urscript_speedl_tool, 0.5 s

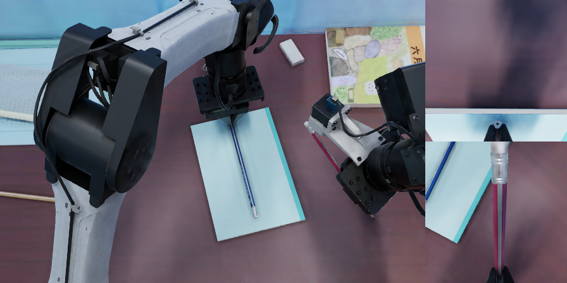R 148 609 220, -28 93 25, 74 4 67, 6. L -20 676 353, 0 99 -12, 98 2 21, 6. Camera 699, -7 91 42, 100 7 0

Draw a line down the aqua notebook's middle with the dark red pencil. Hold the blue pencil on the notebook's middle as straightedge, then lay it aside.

speedl(in_tool([0.036, -0.045, 0.000, 0.09, 0.37, -0.61]), a=5) # right
rq_move(255) # right
speedl(in_tool([-0.003, -0.001, 0.025, -0.01, -0.02, 0.00]), a=5) # left
rq_move(255) # left
